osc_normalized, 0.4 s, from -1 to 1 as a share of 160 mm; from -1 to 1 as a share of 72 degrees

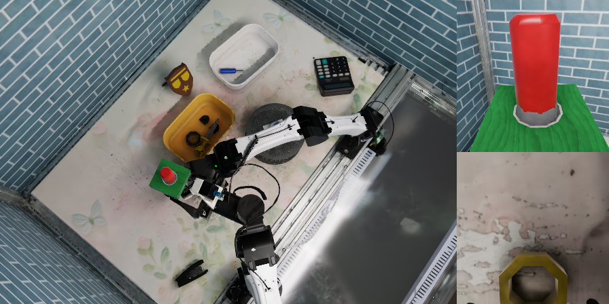R 295 180 43, 9 35 -93, 95 -30 -2, 69. L 276 254 436, 97 24 0, 24 -97 2, 72. Camera 72 344 1417, 17 -21 -96, -79 -62 0

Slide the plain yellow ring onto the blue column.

[0.007, 0.022, -0.065, 0.000, 0.000, 0.000, -0.49, 0.000, 0.000, 0.000, 0.000, 0.000, 0.000, 0.34]
